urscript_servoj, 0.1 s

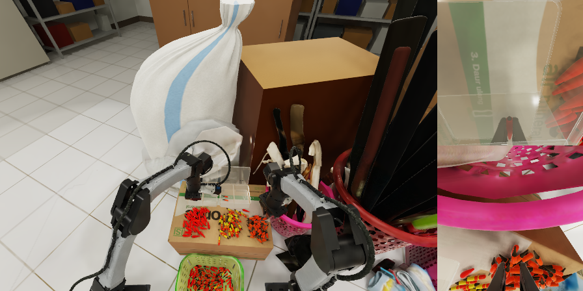R joints 10 93 65 -64 -9 72, 259 -240 35, -7 14 -99, -88 -47 0, 16. L joints -36 129 111 -74 -1 56, 349 60 16, -3 3 -100, -100 4 3, 8. Camera -91 -52 800, 70 0 -71, -1 -100 -2
servoj([0.1725, 1.6306, 1.1342, -1.1231, -0.1525, 1.2545]) # right
rq_move(211) # right
servoj([-0.6284, 2.2599, 1.9409, -1.2909, -0.0098, 0.9832]) # left
rq_move(233) # left

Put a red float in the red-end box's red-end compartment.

servoj([0.1563, 1.6397, 1.1604, -1.1581, -0.1687, 1.2643]) # right
rq_move(213) # right
servoj([-0.6283, 2.2356, 2.0606, -1.4065, -0.0051, 0.9824]) # left
rq_move(204) # left
